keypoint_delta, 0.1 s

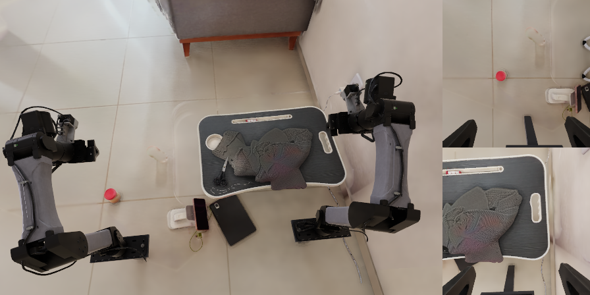R 386 700 445, -3 90 43, 100 0 7, 88. L -472 727 364, -4 92 40, 99 -1 11, 92. Camera 995, -2 88 47, 100 2 0

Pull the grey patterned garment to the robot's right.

R501524514504498499485509486 L491534496492494517493491511
